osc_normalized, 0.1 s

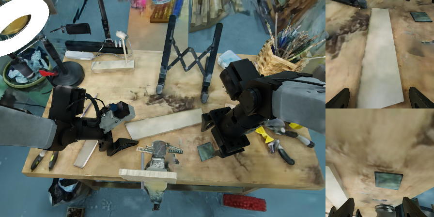R 249 -148 46, -1 30 -95, -95 -31 -9, 66. L 302 65 13, 18 -83 -53, -98 -22 1, 80. Camera 54 -4 570, 49 -4 -87, -4 -100 2

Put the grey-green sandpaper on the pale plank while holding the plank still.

[-0.005, -0.002, -0.014, -0.002, 0.013, 0.003, -0.44, 0.000, 0.000, 0.000, 0.000, 0.000, 0.000, -0.74]
